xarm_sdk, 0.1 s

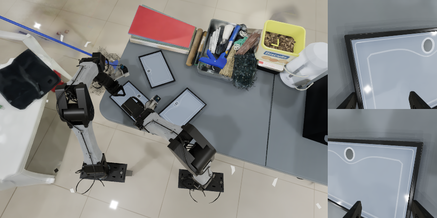R 299 84 35, 47 16 -87, -49 -77 -41, 65. L 411 216 25, -1 -43 -90, -68 -66 32, 66. Camera 5 -45 902, 35 2 -94, 9 -100 1
right.set_servo_cartesian([299.2, 84.0, 35.4, -154.7, -16.3, -40.4])
right.set_gripper_position(583)
left.set_servo_cartesian([410.7, 216.2, 25.3, 160.5, -16.9, -40.2])
left.set_gripper_position(595)

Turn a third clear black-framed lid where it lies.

right.set_servo_cartesian([303.6, 91.6, 28.1, -154.0, -15.9, -40.1])
right.set_gripper_position(594)
left.set_servo_cartesian([398.8, 207.9, 21.1, 157.7, -16.0, -39.5])
left.set_gripper_position(597)
